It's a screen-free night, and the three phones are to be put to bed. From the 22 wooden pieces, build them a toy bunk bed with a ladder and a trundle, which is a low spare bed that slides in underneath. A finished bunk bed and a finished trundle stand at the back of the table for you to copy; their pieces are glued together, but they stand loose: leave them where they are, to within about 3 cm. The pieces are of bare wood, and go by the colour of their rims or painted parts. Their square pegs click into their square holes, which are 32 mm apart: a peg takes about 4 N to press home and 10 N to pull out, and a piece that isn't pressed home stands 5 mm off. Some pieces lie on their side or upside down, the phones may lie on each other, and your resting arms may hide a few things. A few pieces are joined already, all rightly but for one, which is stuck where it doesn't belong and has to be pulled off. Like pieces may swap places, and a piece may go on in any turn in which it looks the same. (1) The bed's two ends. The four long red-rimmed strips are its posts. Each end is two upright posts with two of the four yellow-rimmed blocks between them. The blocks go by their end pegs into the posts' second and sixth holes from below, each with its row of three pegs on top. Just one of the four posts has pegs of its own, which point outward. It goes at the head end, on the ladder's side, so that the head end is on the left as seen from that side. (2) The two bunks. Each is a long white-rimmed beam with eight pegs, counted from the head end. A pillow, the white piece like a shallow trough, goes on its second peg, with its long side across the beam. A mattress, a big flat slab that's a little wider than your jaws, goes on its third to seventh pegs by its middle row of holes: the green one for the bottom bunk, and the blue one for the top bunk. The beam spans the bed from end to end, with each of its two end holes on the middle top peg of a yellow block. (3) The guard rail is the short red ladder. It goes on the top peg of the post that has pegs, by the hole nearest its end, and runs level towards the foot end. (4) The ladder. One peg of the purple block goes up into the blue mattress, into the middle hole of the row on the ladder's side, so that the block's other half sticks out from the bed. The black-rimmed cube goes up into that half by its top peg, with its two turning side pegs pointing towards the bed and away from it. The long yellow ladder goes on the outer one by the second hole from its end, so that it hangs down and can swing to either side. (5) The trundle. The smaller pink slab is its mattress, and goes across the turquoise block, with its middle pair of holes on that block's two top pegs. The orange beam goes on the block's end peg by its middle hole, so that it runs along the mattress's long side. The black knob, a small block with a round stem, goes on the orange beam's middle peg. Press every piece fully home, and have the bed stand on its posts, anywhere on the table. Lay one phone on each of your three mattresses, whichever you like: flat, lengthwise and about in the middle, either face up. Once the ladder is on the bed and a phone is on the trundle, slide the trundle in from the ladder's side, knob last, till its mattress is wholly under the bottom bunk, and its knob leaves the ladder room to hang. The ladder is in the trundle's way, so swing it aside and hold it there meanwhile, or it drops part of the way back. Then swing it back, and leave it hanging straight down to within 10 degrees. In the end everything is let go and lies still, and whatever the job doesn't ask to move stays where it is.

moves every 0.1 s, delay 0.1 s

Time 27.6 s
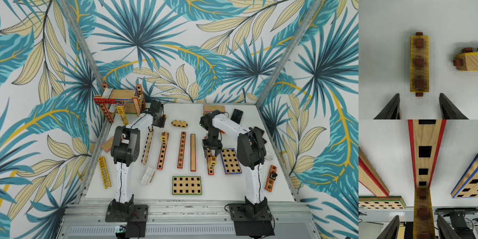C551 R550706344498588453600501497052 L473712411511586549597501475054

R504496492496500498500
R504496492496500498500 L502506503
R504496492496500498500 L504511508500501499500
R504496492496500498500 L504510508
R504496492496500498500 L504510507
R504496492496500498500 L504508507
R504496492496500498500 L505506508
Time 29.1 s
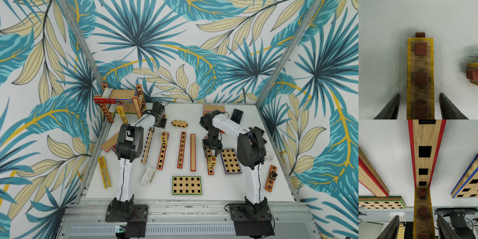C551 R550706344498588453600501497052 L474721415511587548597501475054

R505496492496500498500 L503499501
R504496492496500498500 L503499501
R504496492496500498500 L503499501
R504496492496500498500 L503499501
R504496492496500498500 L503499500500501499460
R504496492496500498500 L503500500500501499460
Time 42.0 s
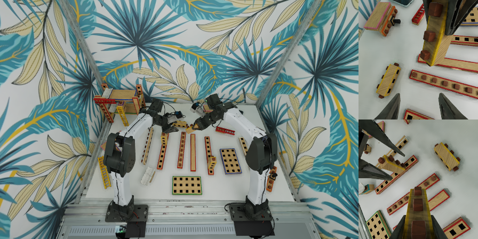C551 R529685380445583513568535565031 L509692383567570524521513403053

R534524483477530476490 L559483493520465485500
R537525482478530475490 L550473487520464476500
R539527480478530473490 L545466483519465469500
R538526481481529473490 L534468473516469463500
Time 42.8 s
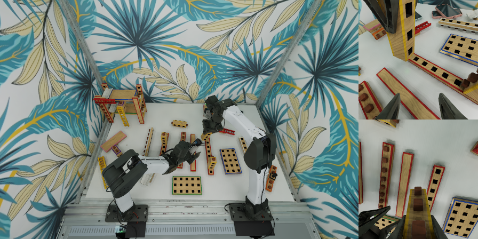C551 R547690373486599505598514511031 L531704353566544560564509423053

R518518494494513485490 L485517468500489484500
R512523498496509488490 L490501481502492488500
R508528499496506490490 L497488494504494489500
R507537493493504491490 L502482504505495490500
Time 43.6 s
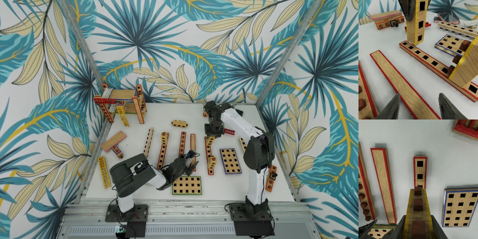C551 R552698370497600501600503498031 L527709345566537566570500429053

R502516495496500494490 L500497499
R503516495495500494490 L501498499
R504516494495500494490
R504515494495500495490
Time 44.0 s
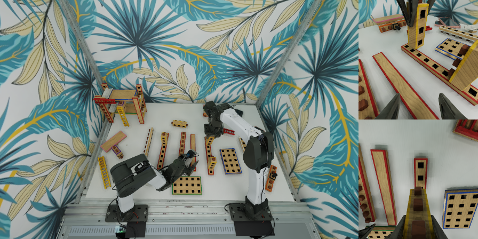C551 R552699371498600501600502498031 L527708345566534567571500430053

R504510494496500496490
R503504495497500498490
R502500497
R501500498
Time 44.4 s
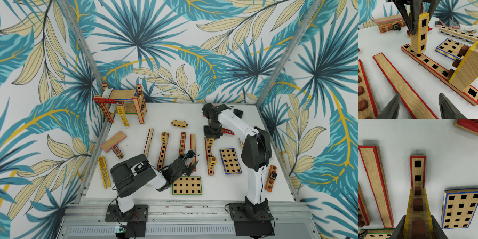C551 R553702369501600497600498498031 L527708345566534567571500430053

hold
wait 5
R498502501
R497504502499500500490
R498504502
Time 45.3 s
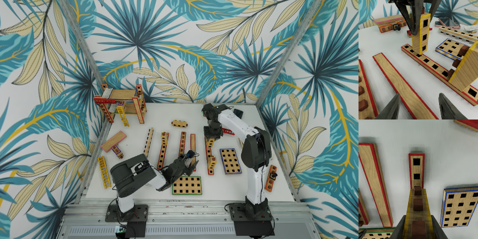C551 R553702369502600496600498498031 L527708345566534567571500430053

R498503502
R498499502
R498496502
R498496502
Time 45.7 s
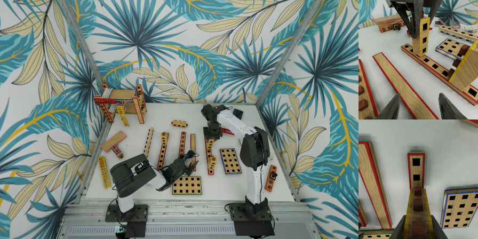C551 R553704369503600494600497498031 L527709345566535567571500430053

R498496502
R498496502
R498496502
R498496501
R498498501
R499498500
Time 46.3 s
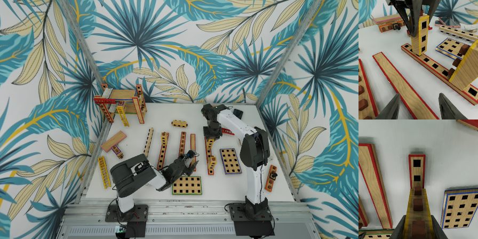C551 R553703370502600495600497498031 L527709345566535567571500430053

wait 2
R499502500
R498505501499500500490
R499507501
R499508501498500499490
R499509501
R500509501
R500508499
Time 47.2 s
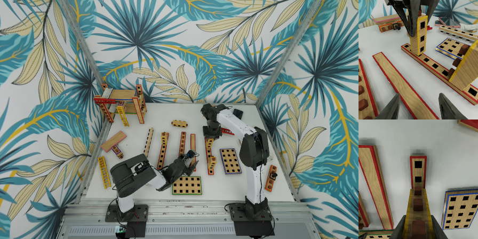C551 R552704370502600495600498498031 L527709345566535567571500430053

R501506499
R501506499
R501506499
R500506499
R500505499
R500505499
R500505499
R501505499
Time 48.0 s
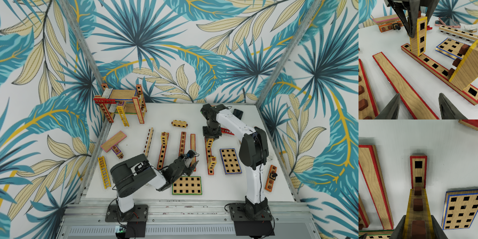C551 R552704370502600495600498498031 L527709345566535567571500430053

R501505499
R501505499
R500505499
R500505499
R501505499
R503505496498500499490
R505505494497500497490
R507505490495500497490
R509505488494500496490
R511506485493500495490
R512503483493500495490
R514499481493499494490
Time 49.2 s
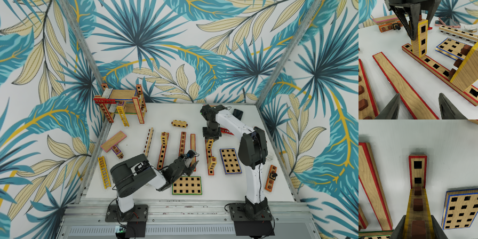C551 R552706369504600493600496498031 L527709345566535567571500430053

R516499478491499494490
R513501483493499495490
R510502487495499497490
R509503487496499497490
R507502490497499498490
R505501493498499499490
R504500495499499499490
R502499498500499500490
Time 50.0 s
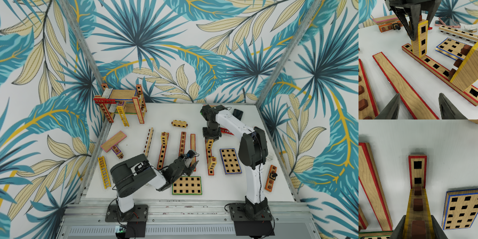C551 R552706369503600493600496497031 L527709345566535567571500430053

R500498500502499501490
R499498501
R499498501
R499498501
R499498501
R499498501
R499498501
R499498501
R499498501
R499498501
R499498501
R500498501
R500498501
R499498501
R499498501
R500499500504500502490
R501499498506500503490
R501499498505500503490
R501496500503500502490
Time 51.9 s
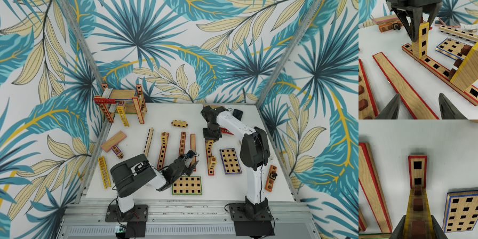C551 R553707369502600496600498497031 L527709345566535567571500430053

R502504499500500500490
R503512497498500499490
R504517495497500498490
R505523493495500497490
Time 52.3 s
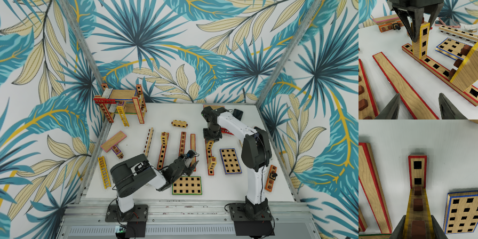C551 R553707369501600497600499497031 L527709345566535567571500430053

R505523493494500497490
R505522493494500497490
R505522493494500497490
R505522493494500497490
R505522493494500497490
R505522493494500497490
R505522493494500497490
R505522493494500497490
R503508496497500499490
R501494500500500500490
R501495500
R500495501
R500495501
R500495501
R500495500
R500495501
R500495501
R500495501
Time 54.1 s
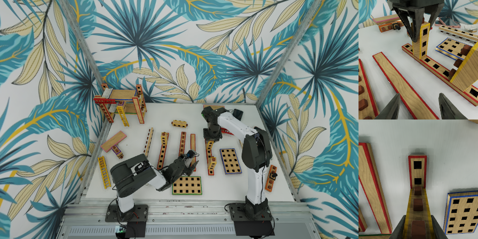C551 R553707369501600497600498497031 L527709345566535567571500430053

R500496500
R500496500
R500496500
R500496500
R501496500
R500496500501500501523
R500496500501500501523
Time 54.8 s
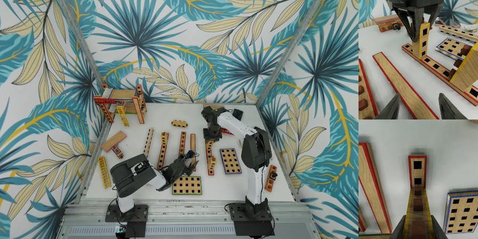C551 R553707369501600497600498497032 L527709345566535567571500430053

R500496500501500501521
R500496501
R500496502
R500496502
R500496502
R500496502
R500497502
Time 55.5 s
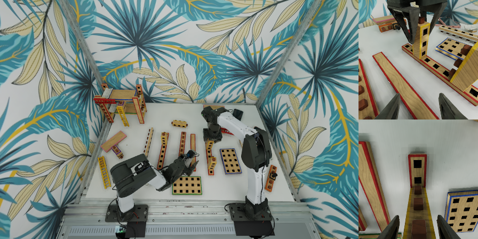C551 R553706368501600497600499497052 L527709345566535567571500430053

R500498501
R501499501
hold
hold
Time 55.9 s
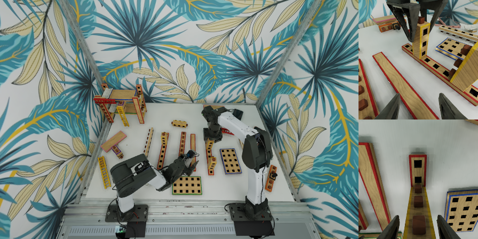C551 R553705368501600498600499497052 L527709345566535567571500430053

hold
hold
hold
hold
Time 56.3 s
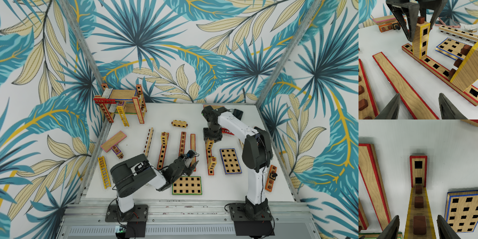C551 R552705369501600498600499497052 L527709345566535567571500430053

R500502499
R500502499
R503488494497499499500
R505475490494499498500
R501466494496497500500
R496464500499495503500
R491473503500492507500
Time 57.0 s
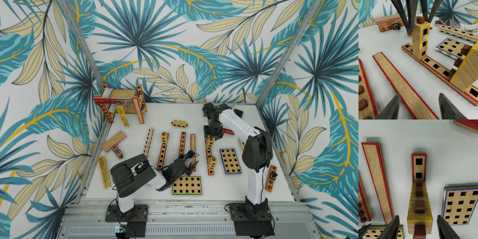C551 R552696369499600499600501500052 L527709345566535567571500430053

R487479507500489510500
R478482518505484515500
R471485529508480518500
R467498537511475521500
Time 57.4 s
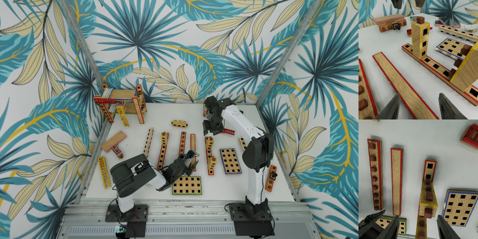C551 R547688373486599504598513513052 L527709345566535567571500430053

R464508544513472522500
R466520546514470522506
R467523548517469522506
R468522547520468522506
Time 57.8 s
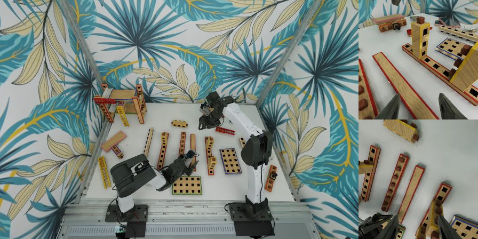C551 R540690385465593510587529539058 L527709345566535567571500430053

R469521545522467522500
R472524542523468521500
R475528539524468520500
R479529536525469519505
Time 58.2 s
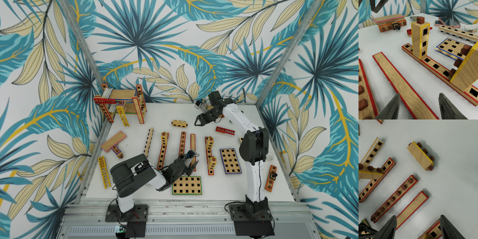C551 R535694397444581516566532569060 L527709345566535567571500430053

R482527534527470519505
R484526531529471518500
R485525528530472518500
R488527527529475516500
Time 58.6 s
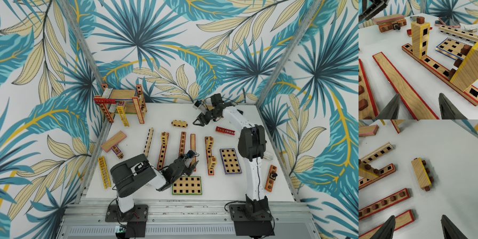C551 R532700406428567519541519589064 L527709345566535567571500430053

R491530527528479515500
R488537522520484512500
R484543516514489510500
R473540506507491507500
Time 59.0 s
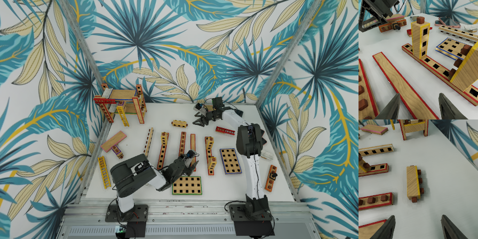C551 R532709414419555521526501597064 L527709345566535567571500430053

R466534499503492505500
R469523495501493504500
R475516495500494504500
R485510498500497504500
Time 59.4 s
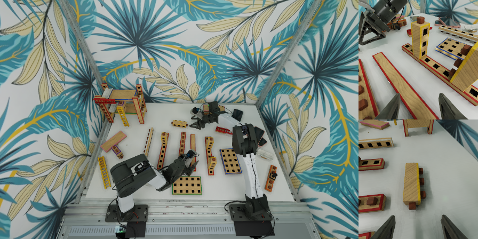C551 R525715413417553518521499598064 L527709345566535567571500430053

R493508502500498503500
R494510501499499503500
R495510500498498503500
R495510500498499502500
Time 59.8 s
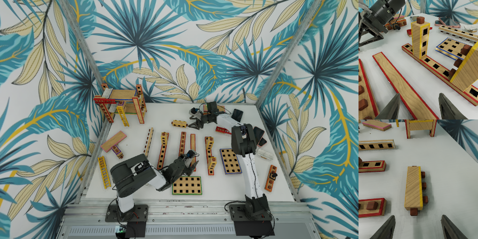C551 R524715414416551518520498598064 L527709345566535567571500430053

R496508499
R497503499
R498498500
R498498500
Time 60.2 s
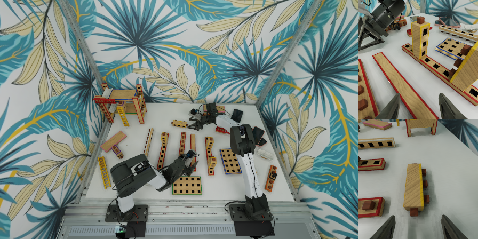C551 R523718414415551517520500598064 L527709345566535567571500430053

R498498500
hold
hold
hold
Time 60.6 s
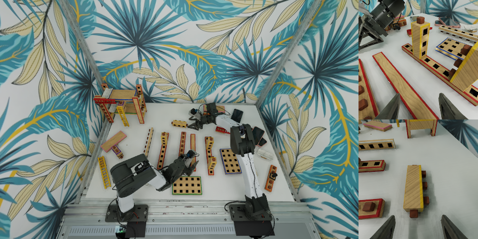C551 R523717414415550517520500598064 L527709345566535567571500430053

hold
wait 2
R495504502
R489507504
R490508503
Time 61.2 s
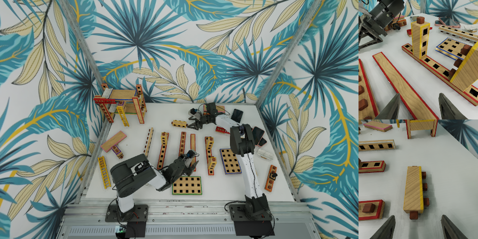C551 R522717415415550517519499598064 L527709345566535567571500430053

R489512501
R490512501
R491510504
R494508505
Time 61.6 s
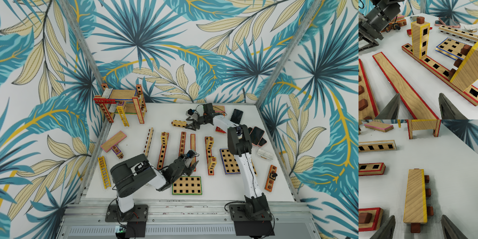C551 R518720414414549515518501598064 L527709345566535567571500430053

R495507505
R496507505
R495508505
R494509504
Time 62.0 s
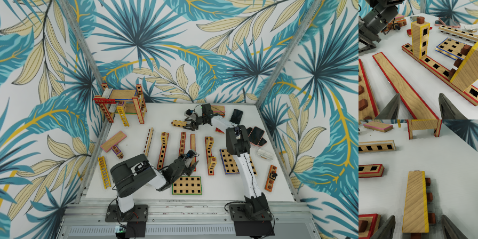C551 R515721414414549515518501598064 L527709345566535567571500430053

R494509504501501499500
R497507504
R500506504
R502504503
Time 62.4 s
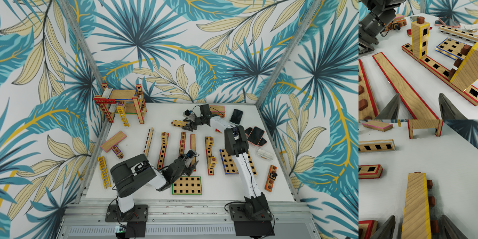C551 R514722414414549515518501598064 L527709345566535567571500430053

R502504504
R502504503
R502504503
R502504503500501498460
